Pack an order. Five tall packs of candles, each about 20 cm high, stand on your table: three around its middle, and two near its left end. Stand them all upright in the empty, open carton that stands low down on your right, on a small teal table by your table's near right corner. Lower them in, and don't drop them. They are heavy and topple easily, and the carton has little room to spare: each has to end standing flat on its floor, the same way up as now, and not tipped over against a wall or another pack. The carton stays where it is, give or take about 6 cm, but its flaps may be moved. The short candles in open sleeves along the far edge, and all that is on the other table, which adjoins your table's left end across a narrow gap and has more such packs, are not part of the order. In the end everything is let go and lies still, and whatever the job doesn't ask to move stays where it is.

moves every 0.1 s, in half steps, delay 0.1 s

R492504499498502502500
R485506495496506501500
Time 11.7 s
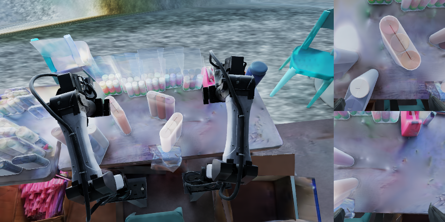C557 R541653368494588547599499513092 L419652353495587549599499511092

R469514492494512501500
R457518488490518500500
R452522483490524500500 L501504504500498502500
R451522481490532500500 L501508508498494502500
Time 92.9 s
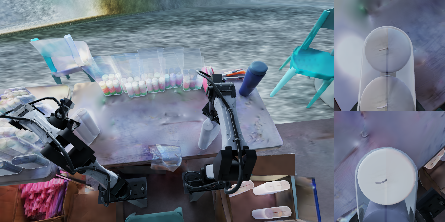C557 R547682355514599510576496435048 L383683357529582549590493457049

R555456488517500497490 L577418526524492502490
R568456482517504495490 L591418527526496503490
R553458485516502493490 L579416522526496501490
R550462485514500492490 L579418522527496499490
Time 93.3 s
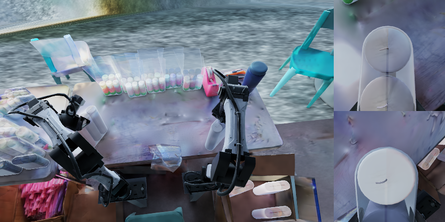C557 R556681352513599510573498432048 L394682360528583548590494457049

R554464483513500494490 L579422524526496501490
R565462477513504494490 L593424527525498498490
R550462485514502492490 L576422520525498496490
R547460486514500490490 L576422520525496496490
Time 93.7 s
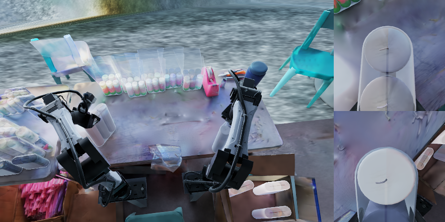C557 R565680348512599509570498428048 L406682362529583548589494456049

R553460485516502493490 L578424520525496498490
R567458480516504491490 L591426523525498498490
R553458489514502488490 L574424516525498494490
R553458489514500488490 L572426515525496494490
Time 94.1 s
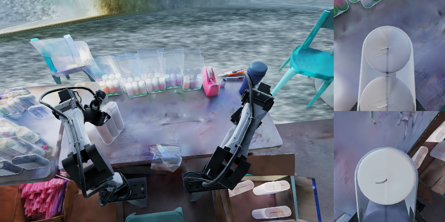C557 R574680342512599508566498425048 L418682365529583547588495453049

R559458486516502489490 L574426516525496496490
R575460481516506489490 L588426518525498496490
R560460493515502486490 L571424513523498494490
R559464488512502488490 L569424511524496492490
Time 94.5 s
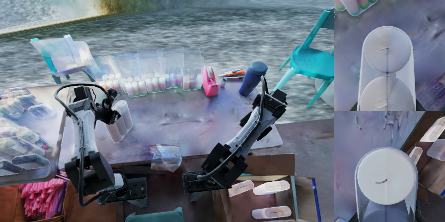C557 R582681337512599508562499421048 L430682366530583546587496451049

R563464479512504488490 L571426513525494496490
R575466469515510486490 L585426513525496496490
R562462481513504484490 L563424509526496492490
R553472477511504484490 L559422509524494492490
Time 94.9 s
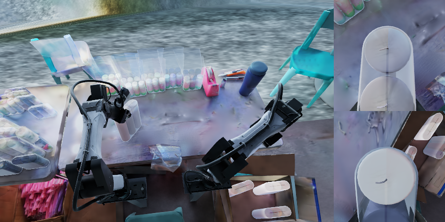C557 R590682330511599508556500417048 L442682367531584545586496449049

R549482466511506486490 L563422511525492494490
R553494453511510486490 L577420514527494495490
R539494462508506487490 L561418511526494491490
R528500460506504489490 L557418508524492490490
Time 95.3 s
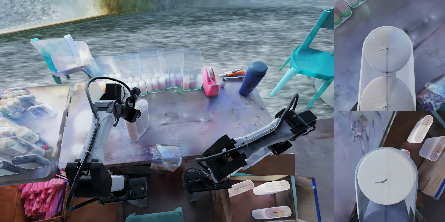C557 R598685322514599509551500414048 L454682368531584544585497447049

R526506458508504489490 L561418511526492492490
R530512448508508487490 L574416516528492493490
R523498462506504487490 L558414519526492489490
R519500465507502485490 L558416519525490488490
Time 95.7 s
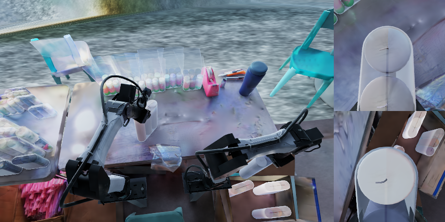C557 R600693313512599507545501411048 L465682367531584544583498445049

R521506463507504483490 L563414524526490491490
R523514451507506483490 L578412528526490491490
R517500464507504485490 L561404531529490487490
R516500466507502483490 L561400535530488483490
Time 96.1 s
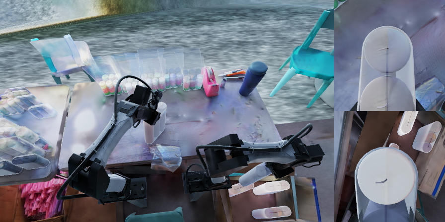C557 R601701304512599507540501408048 L476683365530586542582498443049

R523508465508502481490 L565400534529488485490
R526516456506504481490 L579398535529488485490
R522504467505502485490 L565398534530490483490
R522510469504500487490 L565400532528488483490
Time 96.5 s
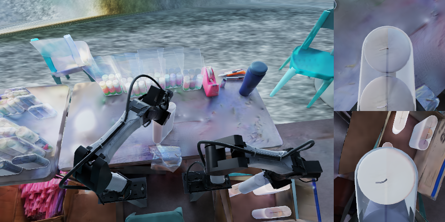C557 R601708296514599507536501407048 L488683364530586541581499442049

R526520466505502485490 L569400533530488483490
R530532457504504487490 L584402531530488483490
R522520469504502491490 L566400530528488481490
R521524471506500491490 L566404530526488480490
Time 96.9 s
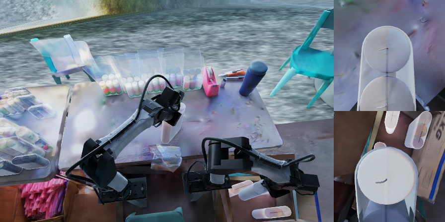C557 R602717289516599506532501405048 L499683364530586542581501441049

R526530470504500487490 L570408531526486480490
R533536463504502487490 L580412531526488480490
R527524472504500489490 L568412529524488480490
R523518484504498491490 L558416527524488480490
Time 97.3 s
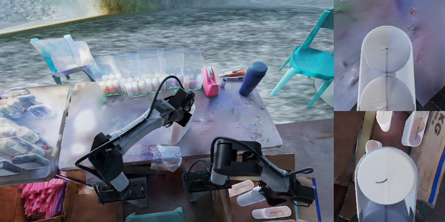C557 R602726283516599506529501404048 L510684363531585543580501440048

R526512491504498489490 L548420527524486482490
R530510491504498487490 L546422529524486482490
R532504494504500487490 L542424528522488482490
R529500495504500489490 L535426529519488483490
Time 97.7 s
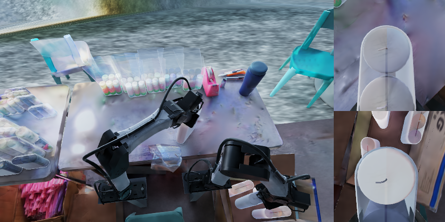C557 R601733280516599506529501404048 L518684363531584545580502441048

R529496497504500489490 L530426528517488483490
R529494495504500487490 L528426527517490483490
R531492496504500487490 L526428525517490483490
R531492496504500487490 L526430523517490483490
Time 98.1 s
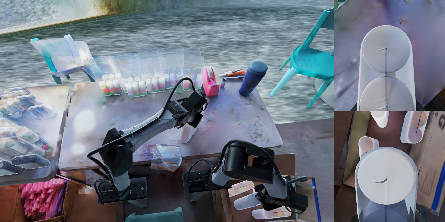C557 R601736280516599506529501404048 L521684363531584545581502441048

R531492496504500489490 L528432523517490483490
R531488497504498489490 L524430523517492485490
R531484499504498489490 L518430524515492484490
R533480500504500487490 L514430525515492484490
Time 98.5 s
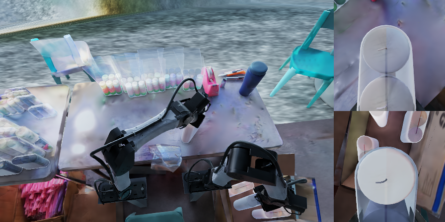C557 R601738279515599506529502404048 L524685363531583546581502441048

R533478500504500487490 L510430524515492484490
R533478500504500487490 L510430522515492484490
R533478500504500487490 L510430522515492484490
R531480499504500487490 L508430522515492484490
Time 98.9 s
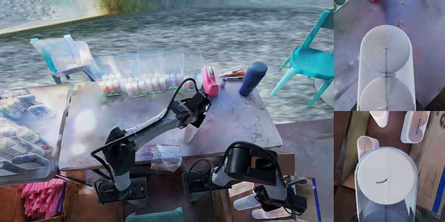C557 R601738279516599507529502404048 L524685363531583546581502442048

R529480497502500488490 L507432519515494484490
R525482496500500490490 L505438517514494488490
R521482494499500492490 L500454512512496492490
R519484493497500493490 L497464508509496494490
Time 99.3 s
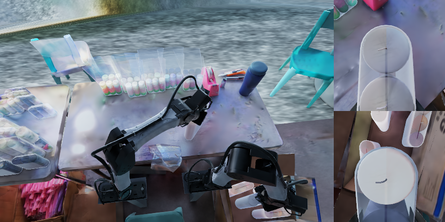C557 R603737280518598509529503404048 L526680365533580549583500444048

R515488495 L495474503507498495490
R507492497 L496478501505500495490
R502496500 L496478499505500495490
L496484499
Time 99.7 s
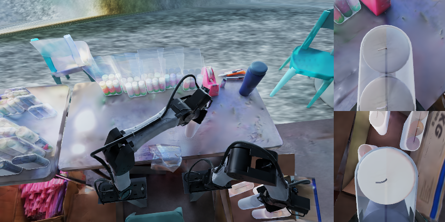C557 R605736279520598508529502404048 L526678366534579552583501445048

L496496499
L496508499
L498514500
L498514498
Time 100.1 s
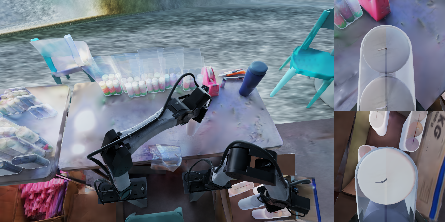C557 R605735279521597508529502404048 L525675366536577553583500445048

L498514498
L498514500
L498514500
L498514498
L498512498
L500510500
L500506500
L500504500
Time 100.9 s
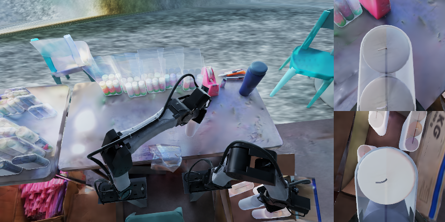C557 R605735279521597508529501404048 L525676365535577553583500445048

L500504500
L500504500
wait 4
R502514511499498504490
R504528521499494506490
R487554524498494510490 L500502498498502502490
R465580522501498516490 L498504498
R448576517502500521490 L500504498
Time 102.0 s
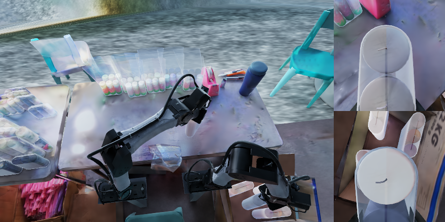C557 R609737280524597506532498405048 L525676365535577553583500445048

R438578515502502523490 L499504496
R449576513501502518490 L499506494495502503490
R462588509501500514490 L497508493495502503490
R462596509501500514490 L497510491495504503490
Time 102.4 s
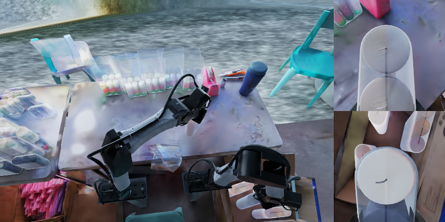C557 R605746281521598505531498405048 L525676365535578553583500445048

R448606505503506519490 L499512494495504503490
R435610500504512521490 L499516492495504503490
R435608486505524519490 L499520492495504503490
R442604473505534517490 L499522492495504503490
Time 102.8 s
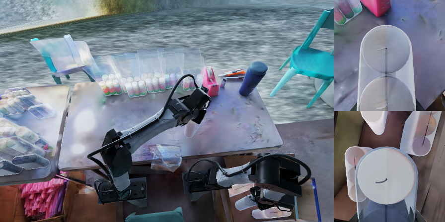C557 R606760281522597504529498404048 L524677365534578552583501445048

R447574478505530517490 L501516494
R452570475505532515490 L503512496
R463574469504536511490 L503514496
R464588465504540509490 L503518494
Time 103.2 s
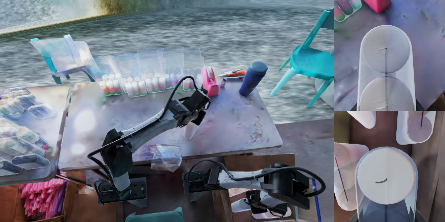C557 R603770276521598502513499401048 L524680365533579551583501445048

R455592467504540511490 L501518492
R448574482506532513490 L501512494
R442570494507524516490 L503510496
R445566502505518515490 L503510496
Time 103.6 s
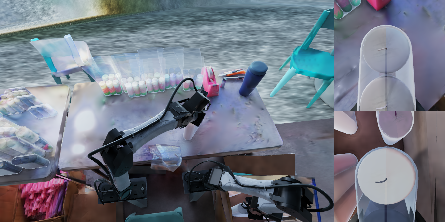C557 R603781269523597498496499400048 L524682364533579551583501445048

R451566501506516513490 L503510494
R455554504504512513490 L501510494
R454548508504510513490 L501510494
R453544512504506513490 L503510496
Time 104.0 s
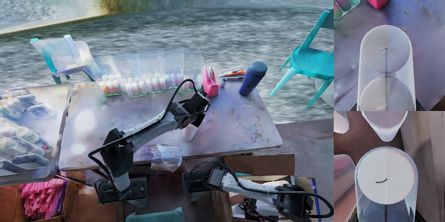C557 R602788267522598498489500401048 L524684364533579551583501445048

R451544513504504513490 L503508494
R448542515504504513490 L503508494
R448536515506504513490 L503506494
R448534515505504515490 L503510496
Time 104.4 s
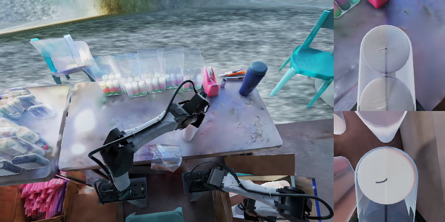C557 R603792267522597497488500401048 L524685365533579551583501445048

R450536515504504513490 L503514496
R450538515504502513490 L501516494
R446532517505502515490 L501514494
R446526517505502515490 L497514491496504501490
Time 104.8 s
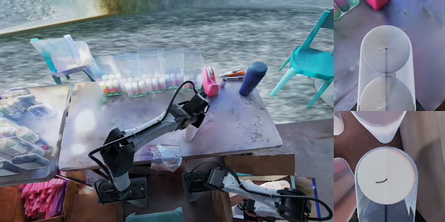C557 R603794267523597497488500401048 L525686365534578552583501444048

R448522517505502515514 L497514491493504503527
R448522517505502515513 L498514489493504503527
R446522517505502515512 L498514489493504503523
R442522520505502515500 L494532487490504508500
